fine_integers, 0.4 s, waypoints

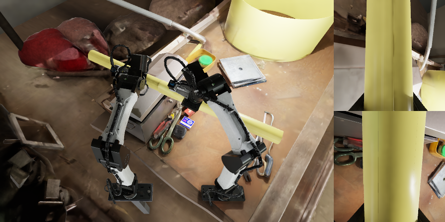R 307 -56 347, 47 14 -87, 82 -44 37, 54. L 443 185 357, 78 19 -60, 62 -36 69, 50. Camera -192 16 997, 56 3 -83, 2 -100 -3
30737,-5614,34688,24452,15794,7340,5372,44257,18474,35723,20244,15186,11712,4995

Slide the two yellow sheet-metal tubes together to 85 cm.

32069,-2883,34234,24918,15661,7501,1310,43570,17327,35522,20187,14932,11921,3994
